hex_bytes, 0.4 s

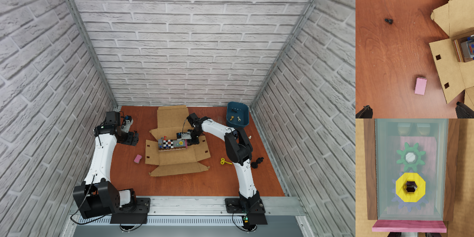R 81 868 492, -34 94 -3, -11 -1 99, 29. L -263 699 418, 7 91 41, 98 0 -17, 85. Camera 901, 1 78 63, 100 -1 0

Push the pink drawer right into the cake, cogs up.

80C7FE801800800800B0780080080080080080018B
